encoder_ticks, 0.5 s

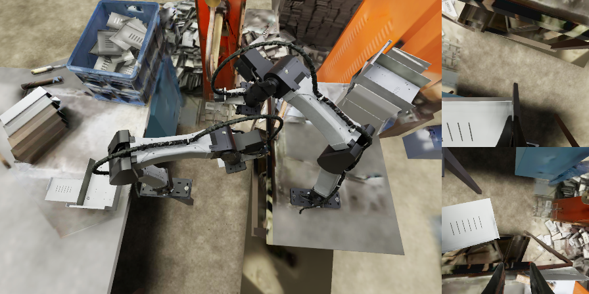R joints 52 111 126 -83 -6 -42, 246 38 259, 14 36 -92, 98 7 18, 29. L joints -72 83 70 -64 0 1, 88 28 143, 6 -22 -97, -96 -28 0, 2. Camera -117 74 854, 35 2 -94, 7 -100 0
2643,3314,3485,1102,1979,1565,29,1225,2996,2847,1320,2051,2064,2

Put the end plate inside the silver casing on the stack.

2654,3379,3488,1077,1929,1486,28,1213,2994,2882,1335,2032,2066,0
